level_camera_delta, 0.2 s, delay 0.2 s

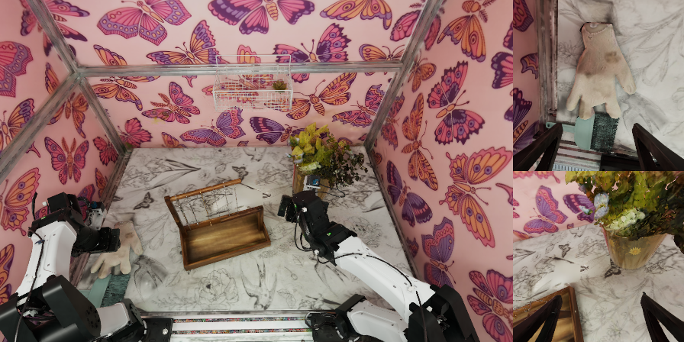R 127 696 449, -6 52 85, 98 21 -5, 95. L -483 758 327, -10 97 20, 99 7 13, 84. Camera 885, -1 77 63, 100 1 0

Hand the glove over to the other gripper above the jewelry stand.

R500500500500500500500 L478526487486519495501
